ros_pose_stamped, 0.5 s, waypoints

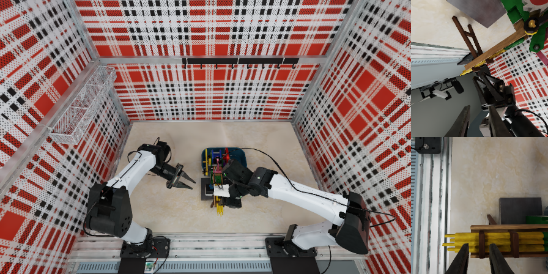R 146 -11 160, -2 51 -86, 100 2 -1, 23. L 200 111 196, -26 -82 -51, 76 -51 42, 21. Camera -125 52 895, 64 0 -77, -1 -100 0
right_pose: {position: {x: 0.1461, y: -0.0111, z: 0.1602}, orientation: {x: -0.676, y: -0.688, z: -0.180, w: 0.194}}
right_gripper: {position: 0.0230}
left_pose: {position: {x: 0.2003, y: 0.1110, z: 0.1957}, orientation: {x: 0.809, y: 0.320, z: -0.314, w: 0.381}}
left_gripper: {position: 0.0215}

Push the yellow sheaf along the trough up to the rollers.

right_pose: {position: {x: 0.1488, y: -0.0139, z: 0.1422}, orientation: {x: -0.679, y: -0.686, z: -0.181, w: 0.187}}
right_gripper: {position: 0.0232}
left_pose: {position: {x: 0.2004, y: 0.1118, z: 0.1957}, orientation: {x: 0.809, y: 0.321, z: -0.313, w: 0.380}}
left_gripper: {position: 0.0210}
